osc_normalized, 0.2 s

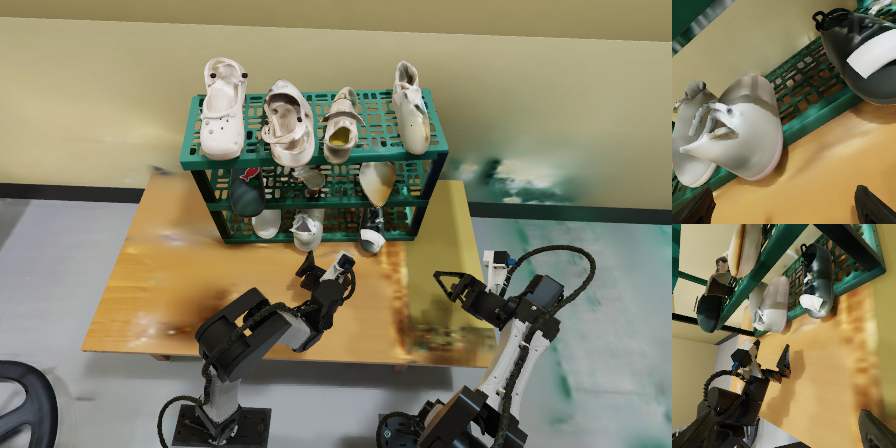R 280 -257 228, 67 63 -39, 9 -60 -80, 93. L 390 19 89, 96 0 -27, -15 -83 -54, 93. Camera -89 -14 998, 55 1 -83, 4 -100 2

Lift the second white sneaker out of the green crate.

[0.000, 0.000, 0.000, 0.000, 0.000, 0.000, -1.00, 0.020, 0.096, -0.014, -0.232, 0.029, 0.025, -0.99]
